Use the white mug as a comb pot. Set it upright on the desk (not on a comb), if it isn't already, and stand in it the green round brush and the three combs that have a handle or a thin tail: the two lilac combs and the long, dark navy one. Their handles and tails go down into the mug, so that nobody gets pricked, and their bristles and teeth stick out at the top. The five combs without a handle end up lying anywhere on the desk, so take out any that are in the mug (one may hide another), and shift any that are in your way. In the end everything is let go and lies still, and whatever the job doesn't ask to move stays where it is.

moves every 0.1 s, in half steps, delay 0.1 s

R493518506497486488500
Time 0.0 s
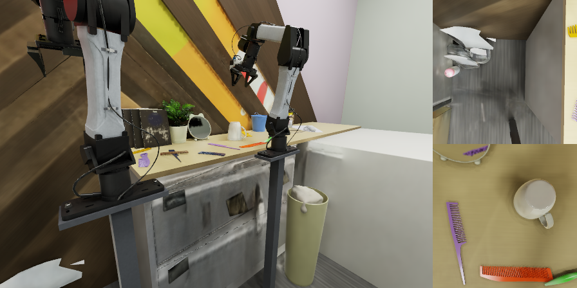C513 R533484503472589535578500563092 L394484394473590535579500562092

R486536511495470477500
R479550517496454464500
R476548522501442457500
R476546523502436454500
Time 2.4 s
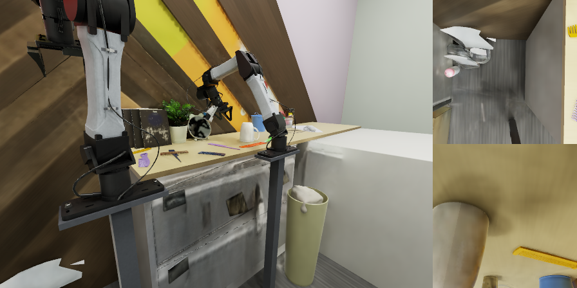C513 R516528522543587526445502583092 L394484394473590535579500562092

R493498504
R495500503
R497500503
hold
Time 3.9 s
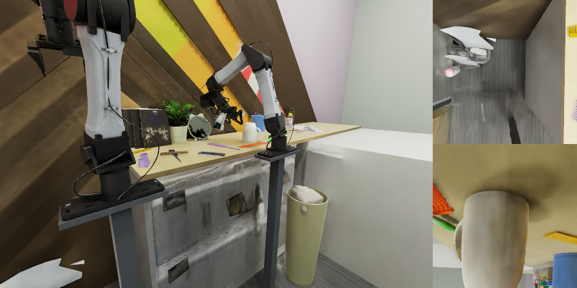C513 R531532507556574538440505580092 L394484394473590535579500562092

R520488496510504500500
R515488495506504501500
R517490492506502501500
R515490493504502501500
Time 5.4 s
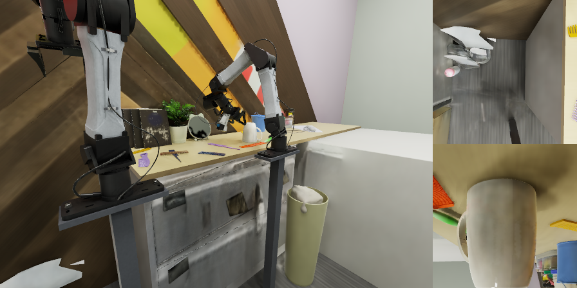C513 R535533508556571543441498581092 L394484394473590535579500562092

R591538550492498490500
R575534543490494490500
R567530537489490488500
R537518521490490490500
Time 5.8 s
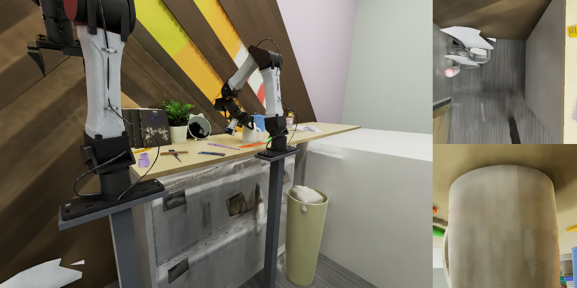C513 R548540516556571542444496583092 L394484394473590535579500562092

R516508507492490491500
R502502502495492495500
R502500502495496497500
R505500503
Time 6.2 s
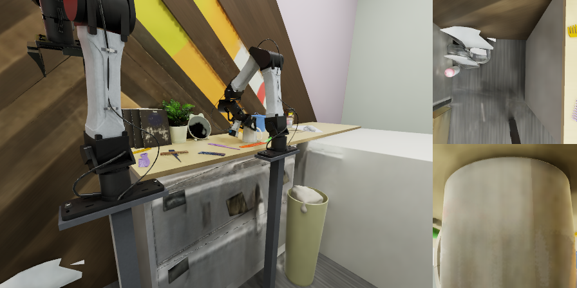C513 R550541517557571542441499581092 L394484394473590535579500562092

R505500503
R503500503
R503500503
hold
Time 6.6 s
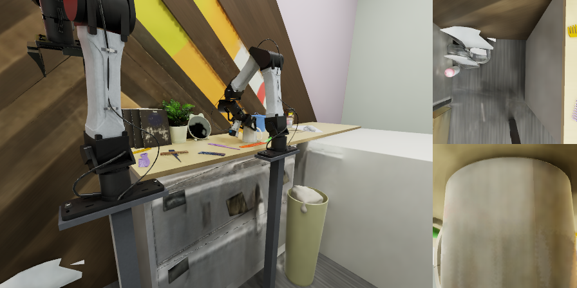C513 R551541517557571542441500581092 L394484394473590535579500562092

hold
hold
hold
R500500502500500500460
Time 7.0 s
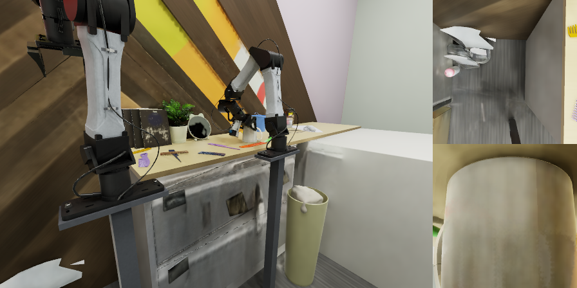C513 R551541517557571542440501580092 L394484394473590535579500562092

R500500502502500500460
R498500502502500500460
R500500500500500500460
R500498502500500500460
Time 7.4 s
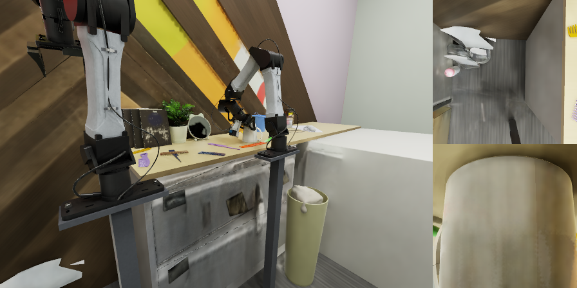C513 R551541518557571542440501580074 L394484394473590535579500562092

R498464511500504508490
R497430517497508517490
R491416526494514540490
R485412534498518558490
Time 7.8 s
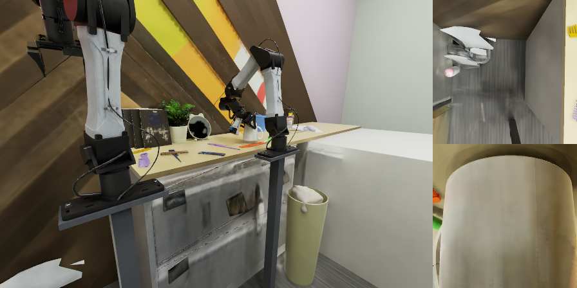C513 R552538518555575535443503582074 L394484394473590535579500562092

R483424526494518569490
R481436514489516572490
R473448506486514577490
R464450504489514580490
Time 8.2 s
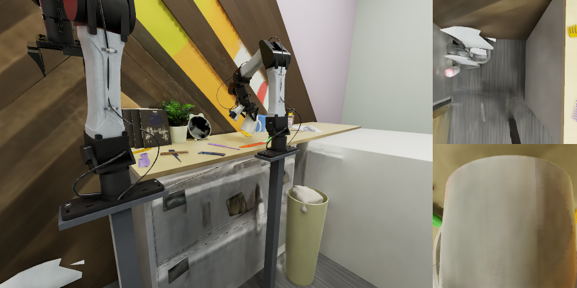C513 R553528522534591524456492590074 L394484394473590535579500562092

R456460503487514583490
R450468505485514583490
R444482508483514583490
R439496513482516586490
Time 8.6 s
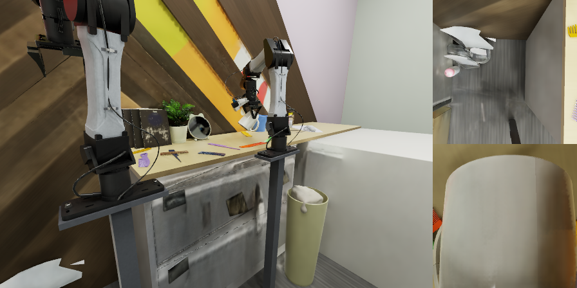C513 R552525522502599513472488595074 L394484394473590535579500562092

R435518512475518585490
R433528510474520587490
R430536509472520588490
R428542499466522589490
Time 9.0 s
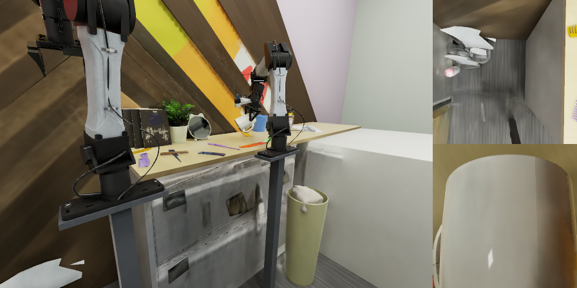C513 R549530524468595505488491599074 L394484394473590535579500562092

R425544494466522587490
R424536498468522587490
R428522497474520579490
R432514498478516570490
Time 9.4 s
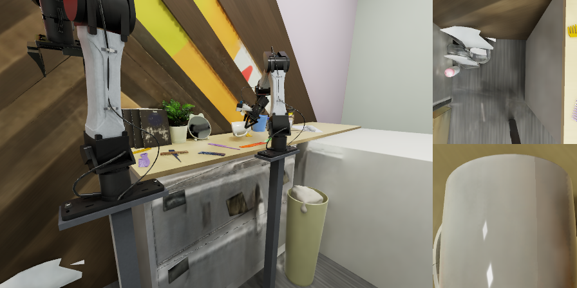C513 R542541525439579497499503600074 L394484394473590535579500562092

R446496495483512553490
R460482494488508539490
R469474497492508530490
R473478498493506526490
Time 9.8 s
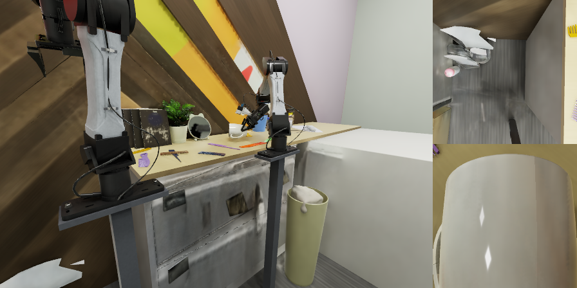C513 R538545525427569496502508600074 L394484394473590535579500562092

R476480495493506524490
R476480495493506524490
R479482496494504522490
R484482499496504517490
